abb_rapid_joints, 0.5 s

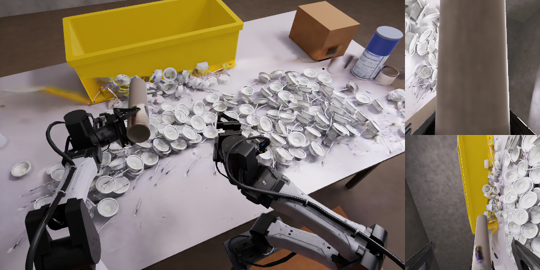R joints 27 43 41 -12 38 104, 292 -196 314, 96 -19 -19, -17 12 -98, 92. L joints -7 103 76 10 62 -89, 448 20 284, 33 -93 -14, 29 -4 96, 70. Camera -107 31 874, 56 -24 -79, -39 -92 0
T_ROB_R: MoveAbsJ [27.2,43.1,40.8,-12.2,37.8,103.9], vmax, fine, tool0;
T_ROB_R: g_MoveTo 91.8;
T_ROB_L: MoveAbsJ [-7.4,103.4,75.9,9.6,62.2,-89.3], vmax, fine, tool0;
T_ROB_L: g_MoveTo 70.1;

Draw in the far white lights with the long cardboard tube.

T_ROB_L: MoveAbsJ [-16.6,110.4,85.6,10.8,58.4,-90.5], vmax, fine, tool0;
T_ROB_L: g_MoveTo 28.5;
